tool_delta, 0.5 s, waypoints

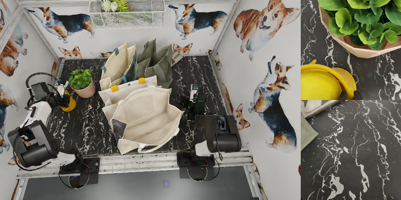R 247 859 510, -1 48 87, 100 4 -1, 91. L -471 810 470, 6 76 65, 97 10 -22, 9. Camera 921, 1 87 49, 100 -1 0

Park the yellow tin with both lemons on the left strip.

R500500500 L498503500498500499515
